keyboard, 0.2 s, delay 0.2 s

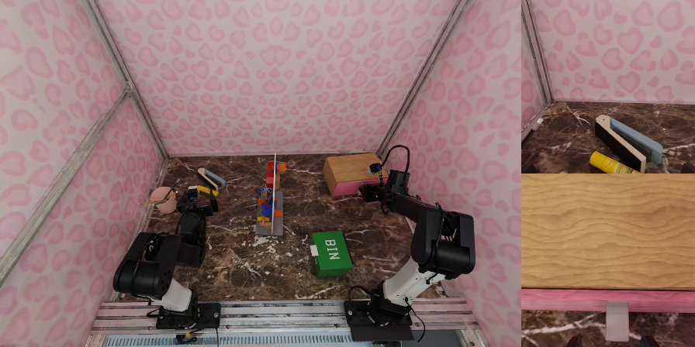R 429 778 556, -10 67 73, 99 1 13, 38. L -248 701 487, -16 0 99, 99 5 16, 91. Camera 873, -1 77 64, 100 2 0

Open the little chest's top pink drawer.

R> r1 s1 x34
